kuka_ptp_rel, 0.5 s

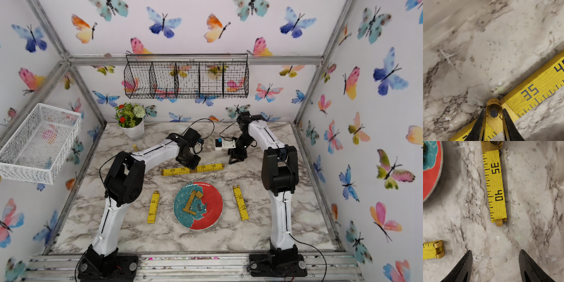R joints 11 130 113 -71 -23 -78, 427 -158 88, -5 40 -91, 100 0 -5, 54. L joints -34 133 105 -45 1 -1, 428 22 32, 24 -16 -96, -54 -84 0, 21. Camera -121 -63 884, 63 -1 -77, -1 -100 0

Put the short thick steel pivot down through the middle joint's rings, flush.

R: GRIP(54.5)
L: GRIP(19.8)
